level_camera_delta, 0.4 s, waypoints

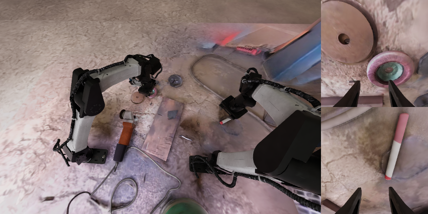R 334 553 215, 3 100 4, 55 2 -84, 47. L -87 589 365, 2 100 1, 38 -2 92, 49. Camera 626, -2 91 41, 100 3 0

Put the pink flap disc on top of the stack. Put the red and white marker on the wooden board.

R551506505506510496499 L510500500500499496499
